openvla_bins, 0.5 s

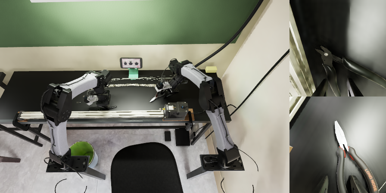R 119 -11 1047, -51 64 57, -43 -77 48, 37. L -230 59 1008, 11 64 76, -3 -76 64, 32. Camera 909, -2 -51 -86

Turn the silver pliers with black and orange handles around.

128 128 128 128 128 128 48 128 128 127 128 128 127 34
